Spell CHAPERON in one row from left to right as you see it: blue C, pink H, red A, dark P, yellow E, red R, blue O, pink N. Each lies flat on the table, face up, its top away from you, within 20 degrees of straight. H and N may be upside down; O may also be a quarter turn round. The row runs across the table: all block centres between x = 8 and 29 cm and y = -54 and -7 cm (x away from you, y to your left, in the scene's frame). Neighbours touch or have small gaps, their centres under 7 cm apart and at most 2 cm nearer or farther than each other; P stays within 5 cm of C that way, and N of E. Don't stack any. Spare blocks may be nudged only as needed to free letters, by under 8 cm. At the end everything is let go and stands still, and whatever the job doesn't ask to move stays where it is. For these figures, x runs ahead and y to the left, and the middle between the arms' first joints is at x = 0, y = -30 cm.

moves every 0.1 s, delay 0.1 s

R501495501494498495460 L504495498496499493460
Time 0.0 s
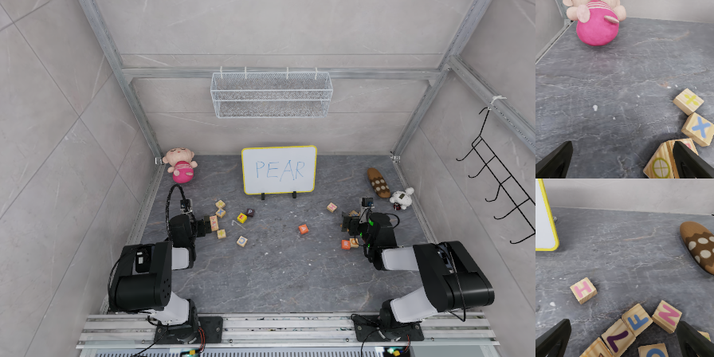C551 R583706376495543590600499505094 L428711375489551585599500513094

R503491501489496490460 L508491496491498487460
R506487504485494486472 L515484494488496482478
R507488504482493484492 L521479494487495479500
R510502499477492483500 L528487487483494478500
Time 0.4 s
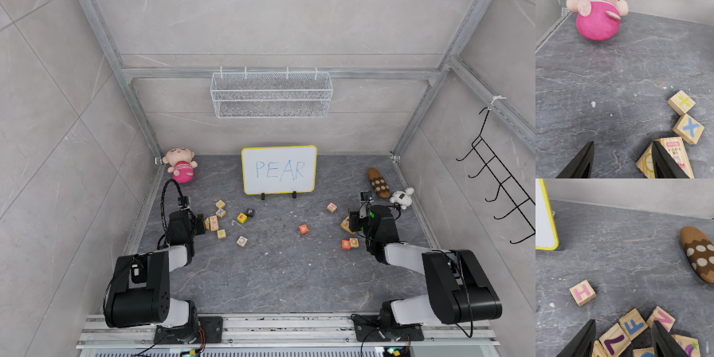C551 R584700379497550586599491509047 L430705375493557582598490516054

R510512494474490482500 L530495481479494478500
R511514492474489483500 L530499478478492479500
R510514493474488484500 L528499478478490480500
R509514494474487485500 L528500478478489482500
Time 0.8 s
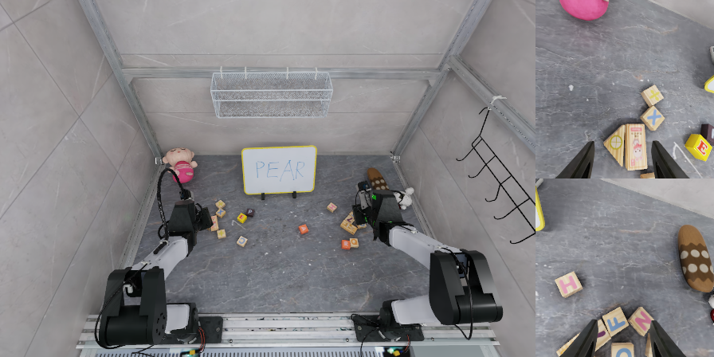C551 R587700381500567574596478520047 L440703371502572570594475524054

R509513494474486486500 L527501478479488483500
R509511493475485488500 L526502478479487485500
R509510493475484489500 L526504478478486486500
R509510492475484490500 L525505479477485488500
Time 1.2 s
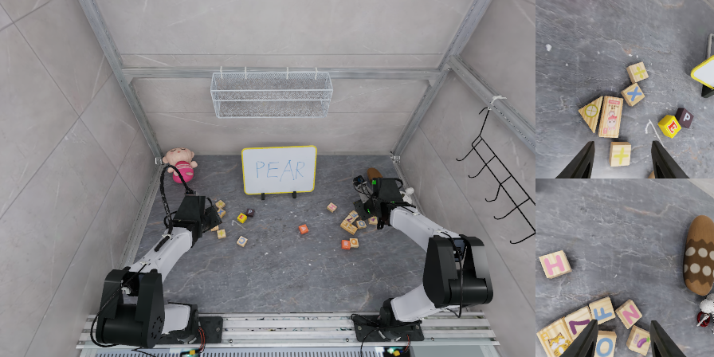C551 R591702382502581558589472536047 L449702367508582556586466537054

R508511492474483491500 L524504480477484490500
R508515490474483492500 L523503479478484492500
R508517489474482494500 L522502478478483494500
R508519488474482495500 L522506478478482496500
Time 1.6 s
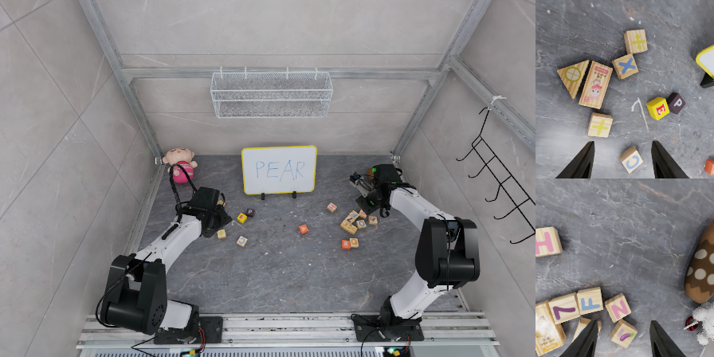C551 R594704384503592540580474554047 L459703363511591540578467553054

R508518489474482496500 L521510478478482497500
R507517489475482497500 L519513478478481499500
R505515488476483499500 L516512479480482501500
R503511485480486500500 L511507483484485502500
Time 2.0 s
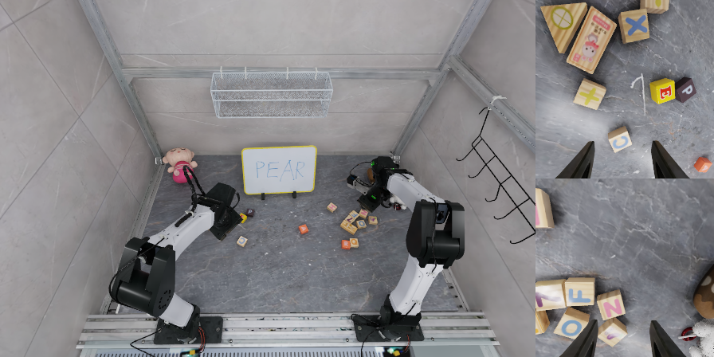C551 R597709386503598521570483570047 L467707358510597523568477569054

R502510484481487501500 L508505485487486503500
R500508484483488501500 L505505486488488504500
R500508487484489502500 L505505487488489504500
R499508486485491502500 L504504488489490504500
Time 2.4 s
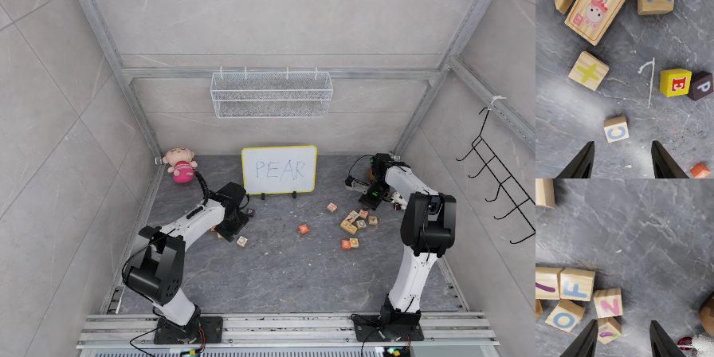C551 R598711386502600510562491578047 L472709356507599514561484578054

R499506486487493502500 L501502490491492504500
R499504486490496502500 L500502490491492504500
R499502487492497502500 L500503489490492505500
R499501489493498502500 L501505489489491506500
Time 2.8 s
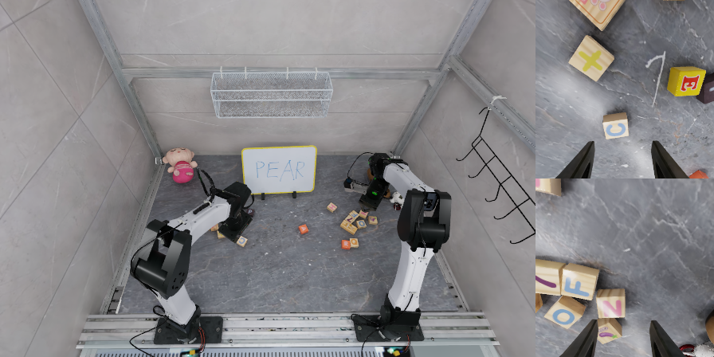C551 R598712385502600504558496581047 L473710356505599509555490583054

R499501490494499502500 L501505488489492506500
R499501491495499502500 L498503489491494505500
R499502491494499502500 L495500490493495504500
R499503491494499502500 L494498491494497504500
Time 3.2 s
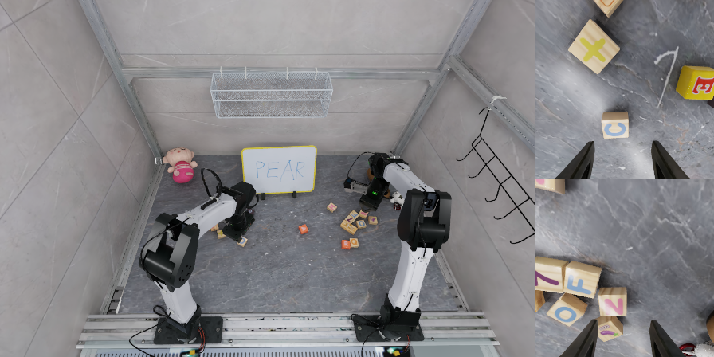C551 R598712385502600503558496582047 L475712355503600503551496586054

R499502491494499502500 L495498492495498503500
R499503491495499502500 L495498492495498503500
R499502491495499502500 L495499492495499503500
R499502491495499502500 L495499492495499503500
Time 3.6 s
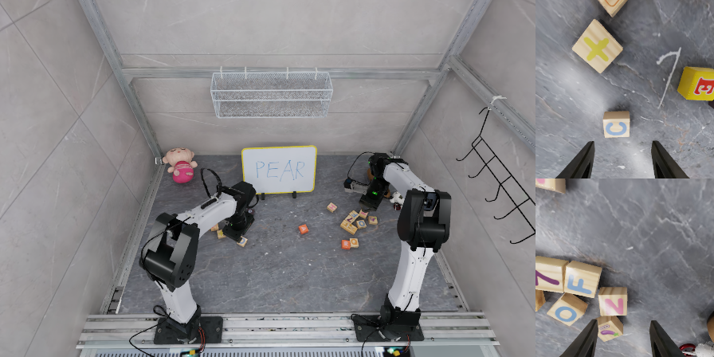C551 R598712385502600503558497582047 L475712355503600503550496586054

R499502491495499502500 L495499492496499503500
R499502491495499502500 L495499492496499503500
R499502491495499502500 L495499492496499503500
R499502492495499502500 L495499492496499503500
R498502495496500501500 L495499492496499503500
R498501497 L496499493496499503500
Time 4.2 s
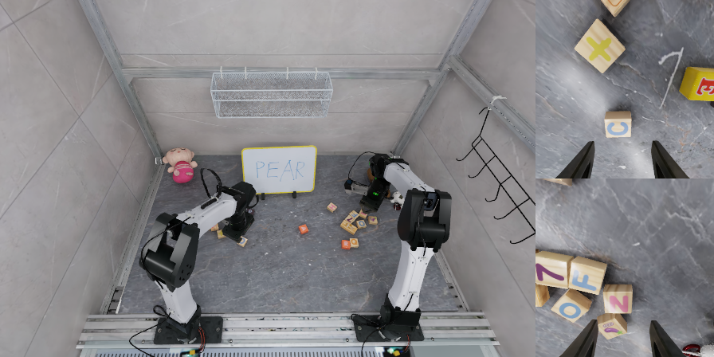C551 R598712383501600499557500582047 L474712354502600502550498587054

R498500498 L497499495497499502500
L498499498
L499500499
hold
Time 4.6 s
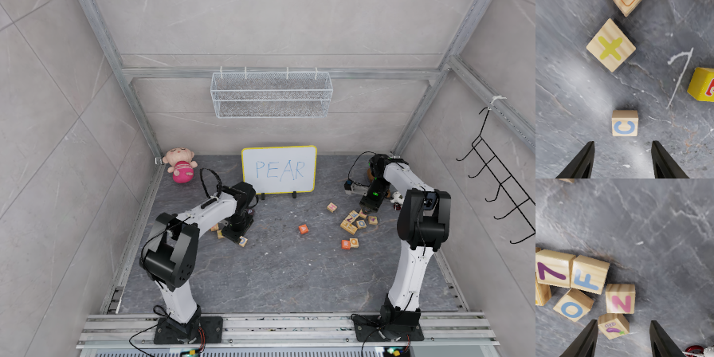C551 R598713383500600499557501582047 L474711353501600500549500587054

hold
hold
R499505498 L502507500
R500510496 L505515500500501501500
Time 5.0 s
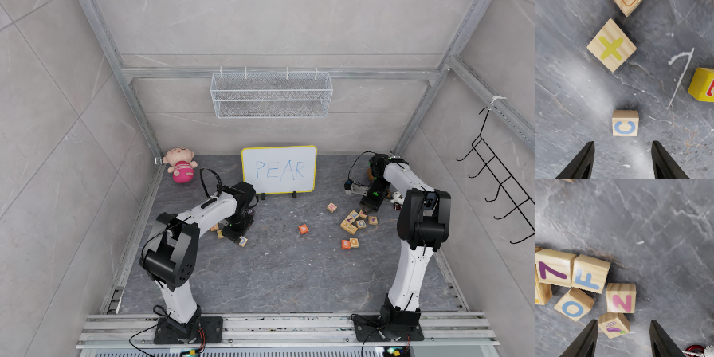C551 R598712383500600498557501582047 L474712353501600499549500587054

R500515496 L505522500
R500519497 L504527500
R500518501 L500525499
R500518502 L499521500
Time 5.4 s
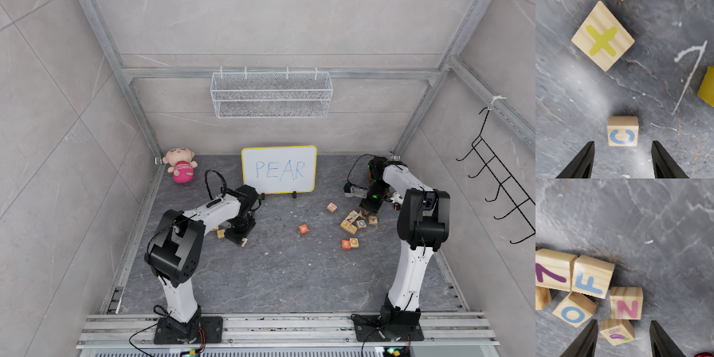C551 R598716381500600497557502582047 L475718352500600498550502587054

R500518502 L500516501
R500518501 L500515501
R500517501 L499515500
R499516500 L498516499
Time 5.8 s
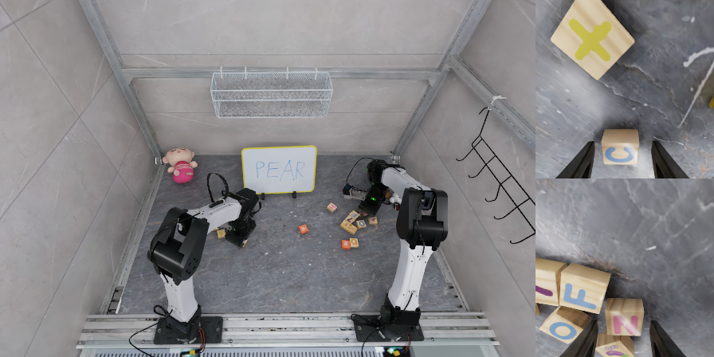C551 R598720381500600497557502582047 L476721353501600499550501587054

R499516500 L498513498500500501460
R499515500 L498513498500500501460
R500515500501500500460 L497511497500500501465
R500516498500500500460 L498508497500500501473
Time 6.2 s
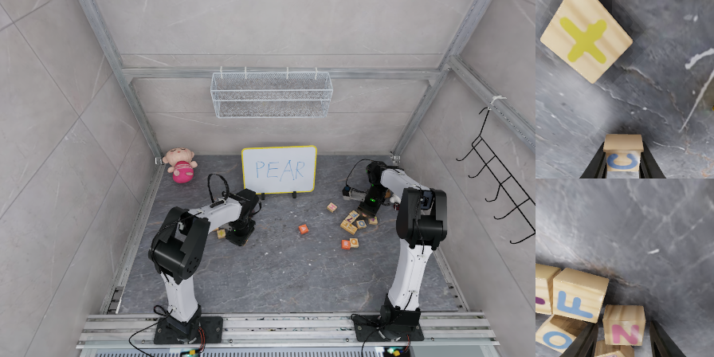C551 R598721383501600500557500582029 L476721353501600499550500587029

R499513494499500501472 L498495497500500501473
R498511494498500501472 L498483497500500501473
R498498494498500501472 L498465497
R498485494 L498449499
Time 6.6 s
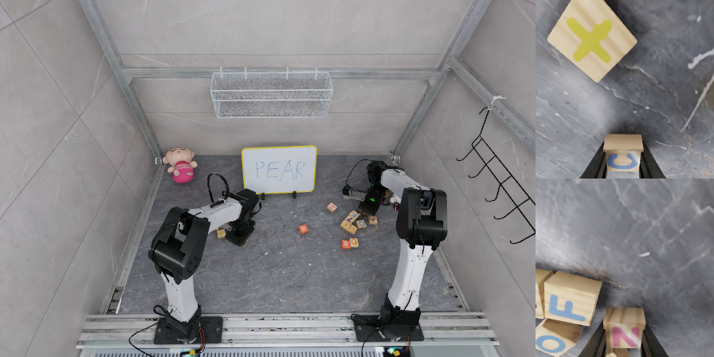C551 R598721383501600500557500582029 L475720353500600497550502587029

R498478494 L498456499502510500490
R499473497 L497471495501518500490
R499474498 L495489491499522502490
R499476497 L496495492499523502490
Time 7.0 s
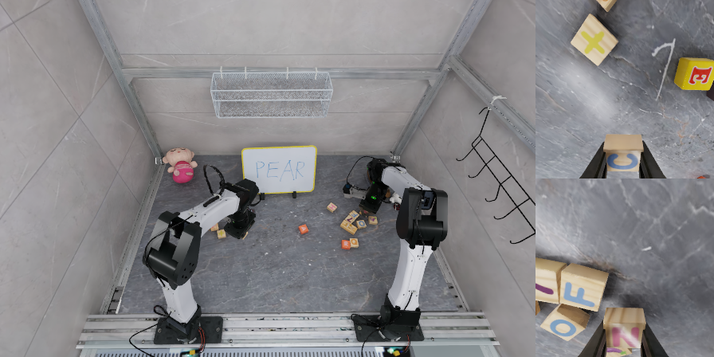C551 R598717382500600497557502582029 L476710354500600499558501582029

R499477497 L497495496500521501490
R499477498 L498495498501519500490
R499477499503500500490 L498495499501518500490
R500477500503500500490 L499495500502517500490
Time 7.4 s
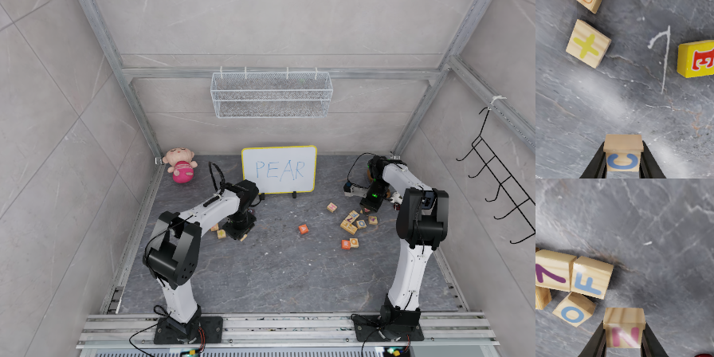C551 R598714381500600495557504582029 L475710353500600498571502571029

R500476500504500500490 L499495500502517500490
R500478501504500500490 L499495500502536500490
R500481500504500500490 L499495500502556499490
R500483501504500500490 L499495501502572499490
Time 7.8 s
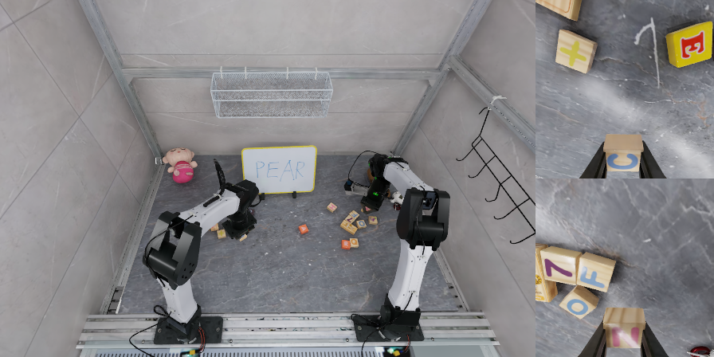C551 R598712381500600495557504582029 L475710353499600497587502550029

R500484501504500500490 L499495501502580499490
R500484501504500500490 L499495501502584499490
R500484501504500500490 L499495501502586499490
R500485502504500499490 L499495502502587499490
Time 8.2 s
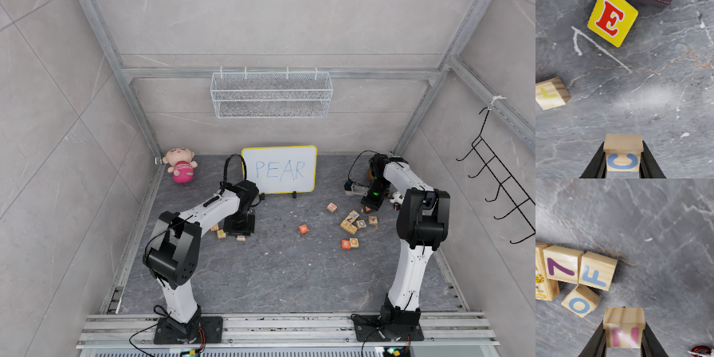C551 R598712381499600494557505582029 L475710352499600497597500476029

R500485502505500499490 L499495502502588499490
R500485502505500499490 L500495502502565499490
R501485502505500499490 L501495503502541498490
R501485502504500499490 L501495503502522498490
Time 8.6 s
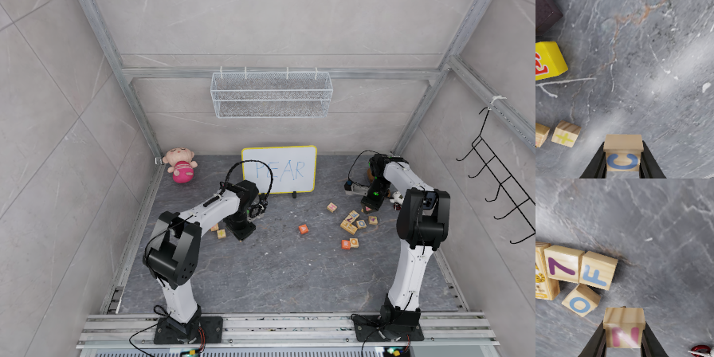C551 R598712381499600495557505582029 L475709352498600497562499422029

R501486502504500499490 L502495503502512498490
R501486502504500499490 L502495503502507498490
R500487502504500500490 L502495503502505498490
R500487502504500500490 L502495503502504498490
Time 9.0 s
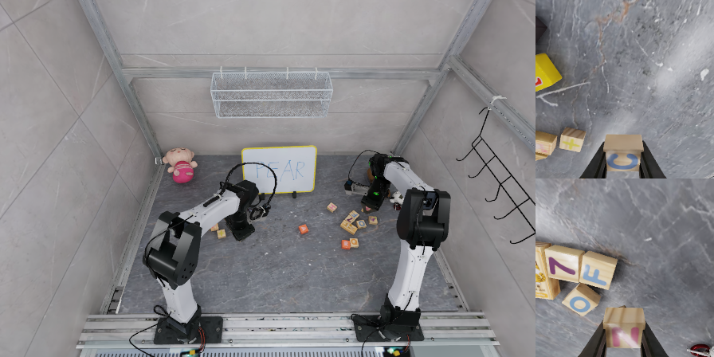C551 R598712381499600495557505582029 L475709352498600497556499417029

R500486502504500499490 L502495503502503498490
R500486502504500499490 L502495503503502498490
R500487502504500499490 L502495503503502498490
R501486502504500499490 L502495504503502498490
R501486502504500499490 L502495503502502498490
R501486502504500499490 L503495503502502498490
R495486494504504499490 L500495495502510498490
R490487487504507499490 L498495486502518497490
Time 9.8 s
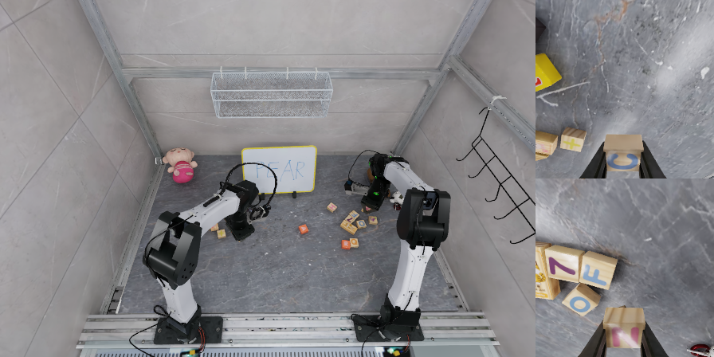C551 R598711381499600495558504582029 L474709352497600497554499416029

R483489475503513499490 L495496472502523497490
R476493469503517499490 L493495463503526497490
R478496474503517499490 L495494468504522497490
R479497475504519499490 L496499471504522497490
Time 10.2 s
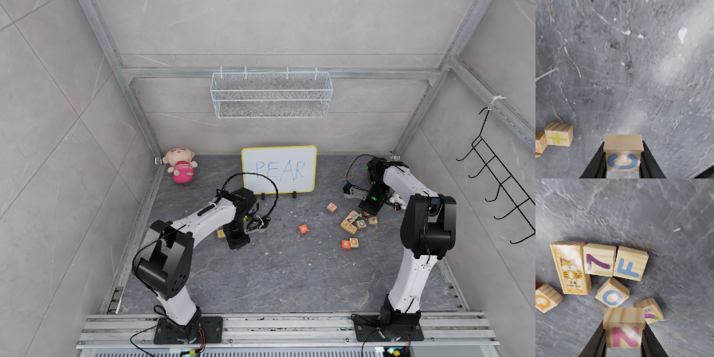C551 R591709370500600494567504574029 L471709341497600497536498407029

R479497475505521499490 L496506472503521497490
R479498473504521499490 L495509471502521497490
R477497472504522499490 L497509477502521497490
R476498472504523499490 L499509484503522496490
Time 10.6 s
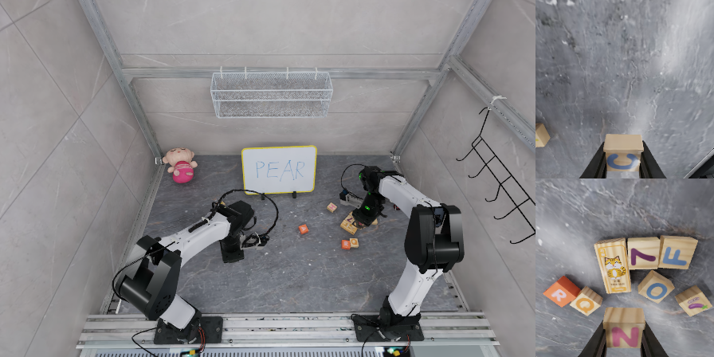C551 R584708361500600495579503562029 L468711331496600496519497402029

R478500473504522500490 L500509488503521496490
R477499472504523500490 L501510493503515496490
R477499471504524500490 L503510498504510496490
R477500472504523500490 L505509502504506496490
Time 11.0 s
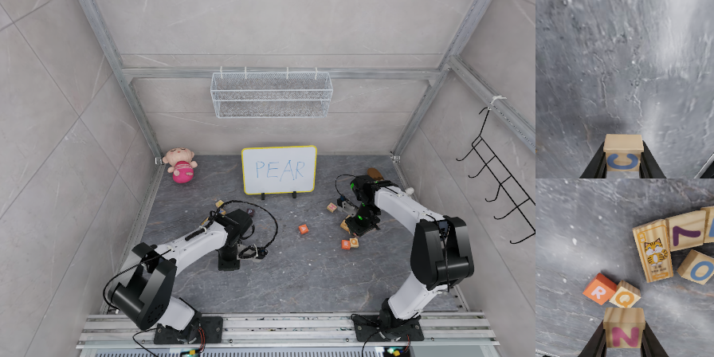C551 R576707350500600496589501546029 L467714328496600497505497400029

R476500471503523500490 L505509502503504496490
R476501470503524500490 L504509502503503497490
R478501471503523500490 L503510501502503497490
R478506470503524500490 L503512499501503498490
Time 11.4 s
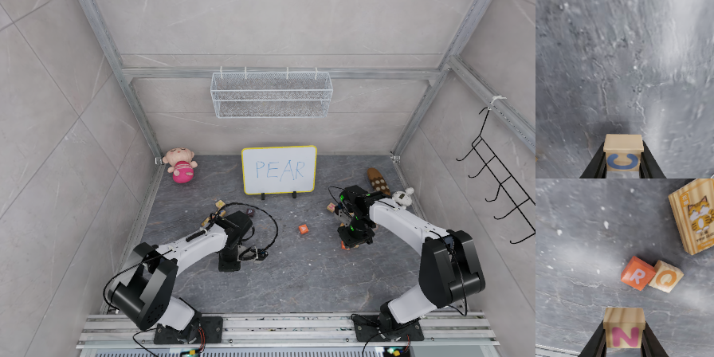C551 R568707339501600496596500529029 L468716328497600499503499400029

R478510470503525500490 L503513499501503498490
R482512475502522500490 L502512499501503498490
R485514481503520500490 L502512499501503498490
R487515486504518501490 L502512500501503498490
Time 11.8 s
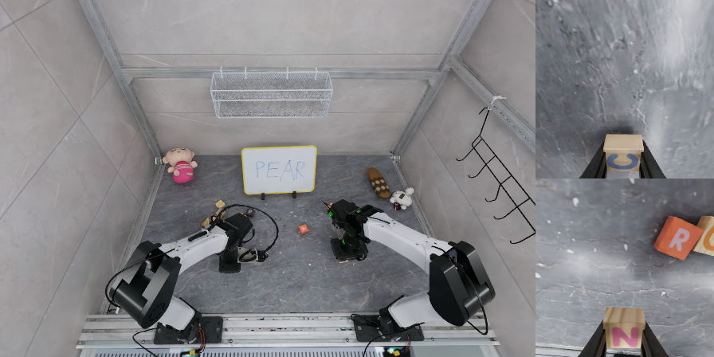C551 R562710330501600496599499511029 L468719328497600499503499400029

R491520492504513501490 L502511500501502498514
R495522498504509501490 L502510499500502498513
R497520505504506501490 L502505499501502498512
R498519506504504501490 L502503499500502498500
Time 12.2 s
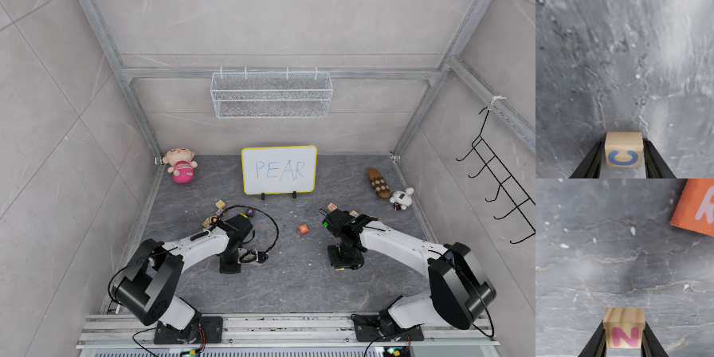C551 R560715326500600496600500502029 L468721329497600500503500400040

R498517505503502500490 L501494498
R499517503503501500490 L501486498
R500514503503501500514 L501472498
R500512502502501499513 L503460500502502497500
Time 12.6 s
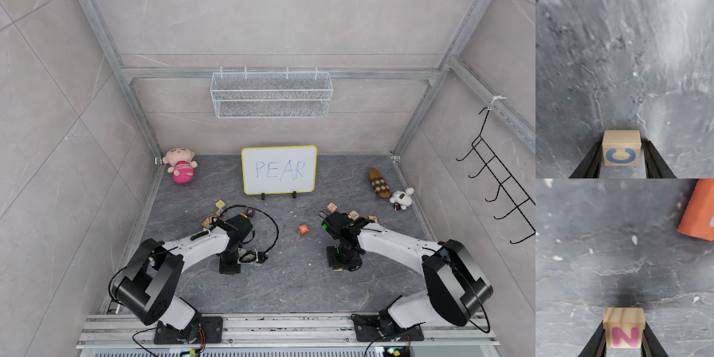C551 R559719327500600497600500500029 L468719328496600498503498400041

R500507502502501499511 L504464508502494497507
R500504502 L502475512500486498507
R501497502 L502489523498480499500
R501491502 L502497533498476499500
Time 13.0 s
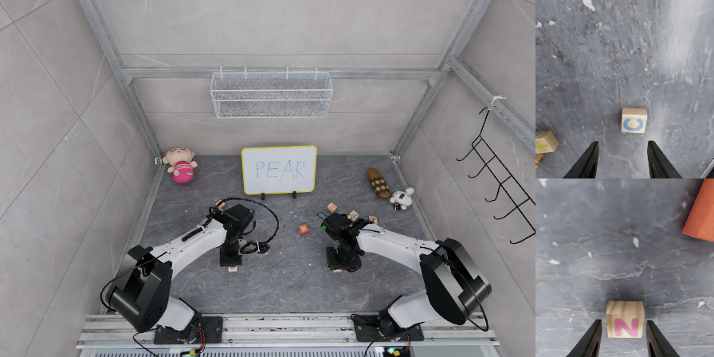C551 R559719327500600497600500500040 L470709333498600501511501401047

R501491502 L502500528499480499500
R501480502 L504499530500481498500
R501471501 L504498534501480498500
R501470501 L504498534501482498500
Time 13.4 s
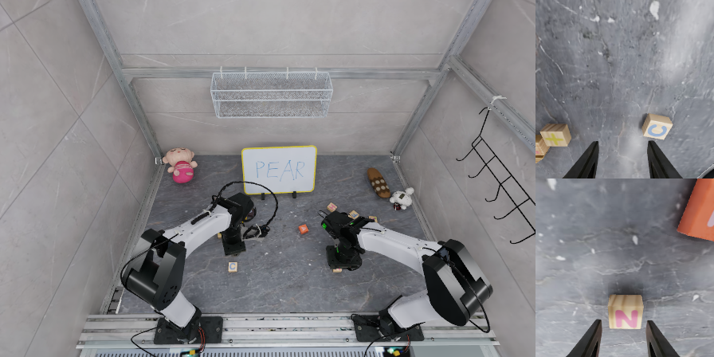C551 R559715327500600497600500500040 L470709343497600499530500405047

R507478506502499499500 L504500537501481498500
R513488508 L504499538501480498500
R514494509500498498500 L504499534501482498500
R519497519500496498500 L504499536501480498500
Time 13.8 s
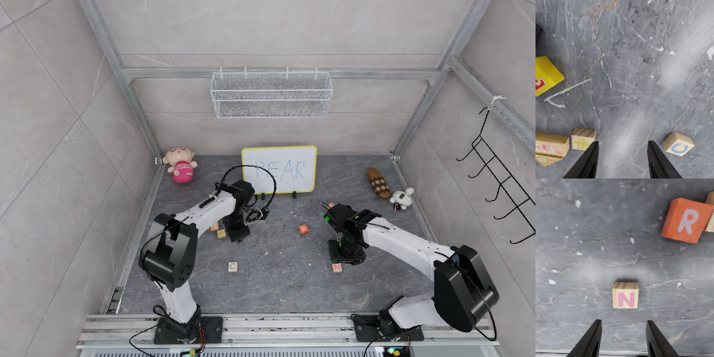C551 R560708330499600498600501499040 L472709356498600500548501412047

R523499527501494498500 L503499536500479498500
R522501527501494498500 L503500533500481498500
R523502529501492499500 L502501532500481498500
R524502531501491499500 L501500529499480499500
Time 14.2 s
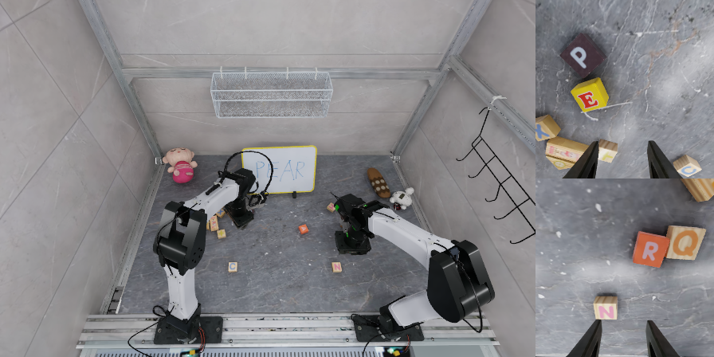C551 R567708337499600498600501500040 L473710367498600500563502422047

R523502531501491499500 L502499527499482499500
R524502533501491499500 L501502523499480498500
R525501534502490499500 L500504516499479499500
R524501531502491499500 L499505512499481499500
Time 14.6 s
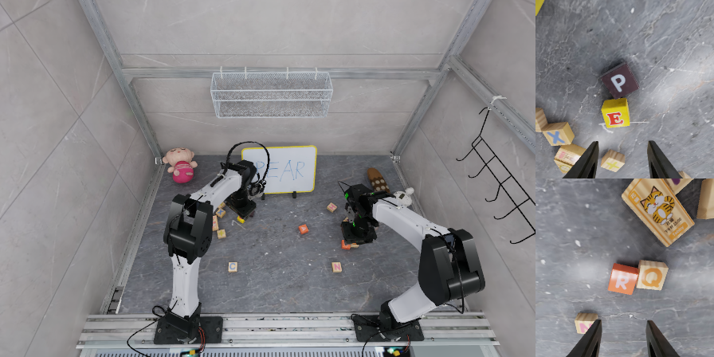C551 R575708348499600498600501504040 L474710375498600500576502435047

R525502531501491498500 L500507508499486498500
R526502532501491498500 L499508504500492498500
R524503531500492498500 L499509503500495498500
R525503529500493498500 L500509503500497498500
